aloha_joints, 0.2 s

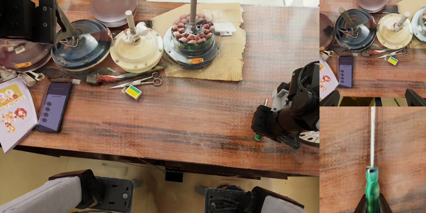R joints -15 78 37 -42 0 4, 211 -249 21, 12 -2 -99, -31 -95 -2, 16. L joints 13 76 98 -84 6 10, 273 247 308, 47 1 -88, 2 -100 0, 92. Camera 59 4 546, 35 8 -93, 10 -99 -4
[0.225, 1.324, 1.704, -1.459, 0.110, 0.180, 1.00, -0.257, 1.358, 0.640, -0.725, 0.002, 0.063, 0.17]

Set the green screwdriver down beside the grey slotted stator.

[0.225, 1.324, 1.704, -1.459, 0.110, 0.180, 1.00, -0.261, 1.355, 0.630, -0.669, 0.021, 0.056, 0.00]
